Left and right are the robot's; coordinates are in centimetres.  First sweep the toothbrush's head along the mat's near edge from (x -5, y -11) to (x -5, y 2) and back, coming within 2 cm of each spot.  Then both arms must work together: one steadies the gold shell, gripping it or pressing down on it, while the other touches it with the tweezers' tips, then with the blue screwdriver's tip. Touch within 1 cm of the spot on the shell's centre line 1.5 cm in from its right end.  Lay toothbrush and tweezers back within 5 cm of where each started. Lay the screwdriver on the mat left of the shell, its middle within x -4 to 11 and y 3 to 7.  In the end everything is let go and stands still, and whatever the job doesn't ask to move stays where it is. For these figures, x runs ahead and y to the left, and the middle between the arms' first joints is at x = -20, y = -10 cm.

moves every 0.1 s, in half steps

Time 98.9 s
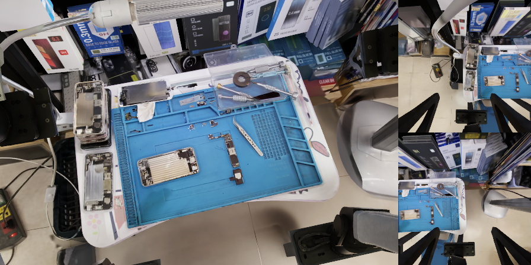C568 R576620335492588546598500518092 L431620304490588546598500520092

R498518502498498500494
R494536504498498500494
R492562510496496500483
R491570514500496498486
R489558517506494498493
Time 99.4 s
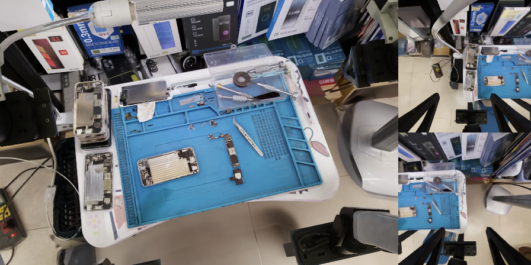C568 R575633335491592538598502519073 L431620304490588546598500520092

R487554521510494498486
R489554525512494497486
R489560525510494498492
R489564526508492498485
R487564529510492498486
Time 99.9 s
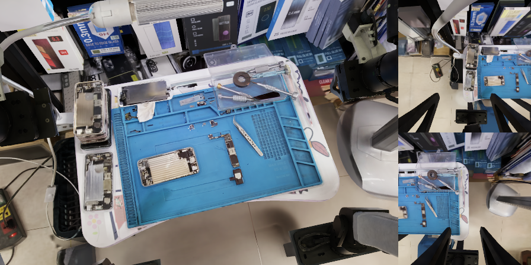C568 R573649336490593535598502522049 L431620304490588546598500520092

R487564529508492498493
R487568531508492498488
R487572533506492498488
R487578535504492498493
R489574534506492496494
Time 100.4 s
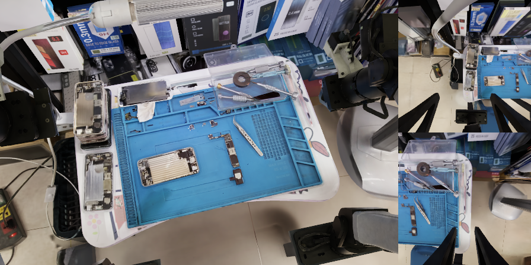C568 R570666338489594532597503525032 L431620304490588546598500520092

R492562536508494498495
R491548534508494498500
R493538532508496498500
R493532526506496498500
R495522518506496498500
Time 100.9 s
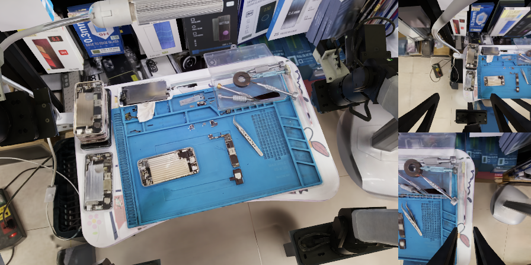C568 R569675342489594533597502526029 L431620304490588546598500520092

R497518516504496498500
R497518514
R497522512
R496524508
R496522508
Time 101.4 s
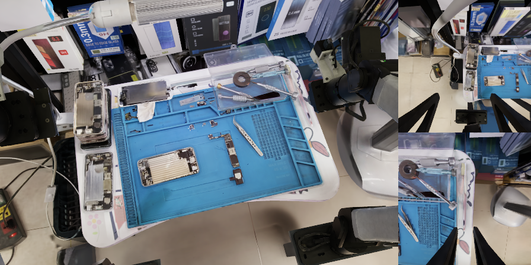C568 R569678344489593534596502526029 L431620304490588546598500520092

R496522510
R496516508
R498512504
R498508502
R500508500
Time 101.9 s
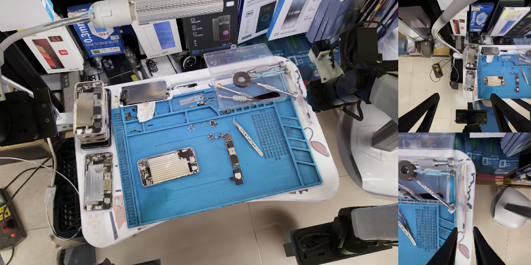C568 R568679345489593535596502527029 L431620304490588546598500520092

R500508500
R500508500
R500506500
R500504498
hold
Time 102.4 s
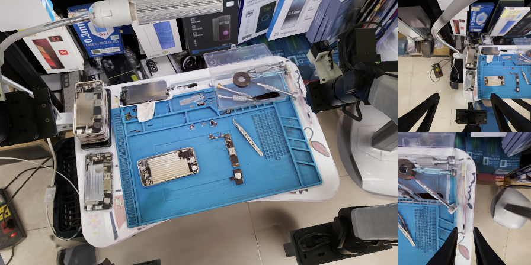C568 R568680345489593535596501527029 L431620304490588546598500520092

hold
hold
hold
R500514506500500500495
R498528510500498500495
R499544514500498500494
